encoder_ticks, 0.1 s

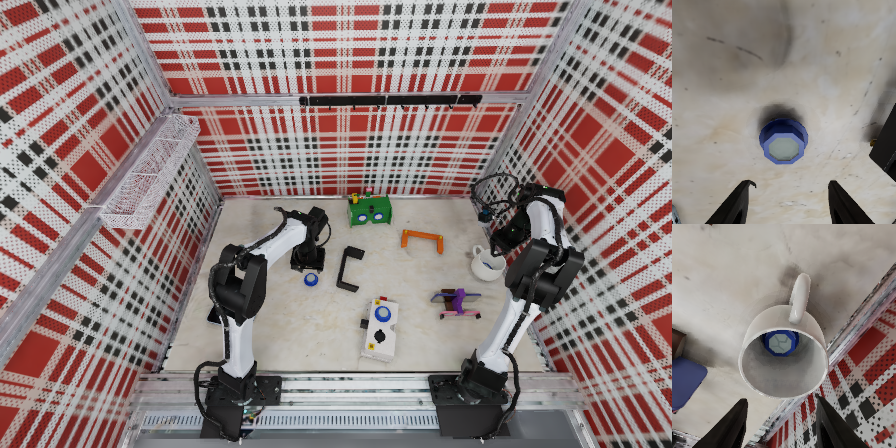R joints -26 123 118 -84 0 -56, 376 -485 135, -1 0 -100, 51 -86 0, 45. L joints -26 114 90 -66 1 -21, 339 140 78, -1 -2 -100, -9 -100 2, 56. Camera -122 51 885, 63 0 -77, 0 -100 0
1754,3451,3388,1094,2044,1408,45,1757,3345,3072,1299,2059,1812,56

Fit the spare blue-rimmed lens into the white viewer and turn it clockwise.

1754,3451,3388,1094,2044,1408,44,1755,3343,3070,1296,2045,1808,57
